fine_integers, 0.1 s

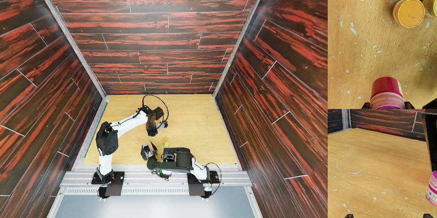R 195 65 83, 92 38 -7, 39 -91 11, 62. L 268 25 107, -4 -4 -100, -96 -27 5, 31. Camera -112 -56 884, 62 0 -79, 0 -100 0
19539,6498,8334,-20991,-5436,-20037,6171,26819,2497,10689,24590,-18618,-128,3094

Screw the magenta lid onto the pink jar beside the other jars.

19733,6510,8571,-21040,-5373,-20165,6198,23535,-672,9462,27119,-15704,-235,1794
